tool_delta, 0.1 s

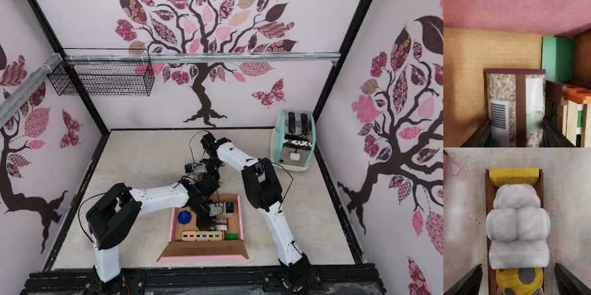R -76 852 544, -38 92 -6, -20 -2 98, 79. L -29 859 338, 39 91 -15, 4 -18 -98, 50. Camera 879, 0 76 65, 100 0 0

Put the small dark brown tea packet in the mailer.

R497498507502500501501 L496505499498498499488
